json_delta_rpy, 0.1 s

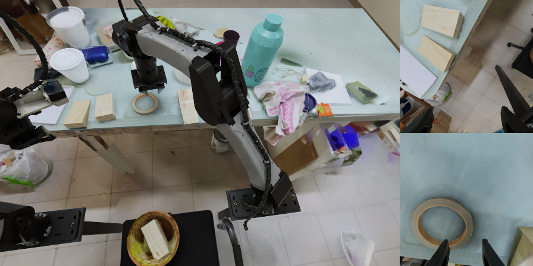R 398 5 58, 13 4 -99, 17 -99 -1, 39. L 220 249 171, 29 -9 -95, -85 -49 -22, 76. Camera -43 -80 580, 45 -10 -89, -12 -99 6

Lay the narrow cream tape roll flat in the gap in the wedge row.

{"right": {"position": {"x": -11.8, "y": -8.5, "z": 14.5}, "rotation": {"roll": 0.0, "pitch": -1.6, "yaw": -0.1}, "grip": 0.43}, "left": {"grip": 0.82}}
